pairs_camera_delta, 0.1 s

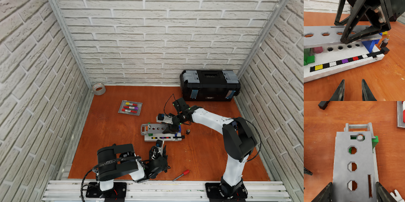R 73 163 904, -66 48 58, -2 -78 62, 64. L 64 267 868, 37 -46 81, 93 18 -32, 26. Camera 895, 1 -62 -78

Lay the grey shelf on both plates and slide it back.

R: position x=+4 y=+8 z=+7 rotation rx=-0.7 ry=+1.1 rz=-1.0 grip=-42 | L: position x=+0 y=+0 z=+0 rotation rx=+0.0 ry=+0.0 rz=+0.0 grip=+1
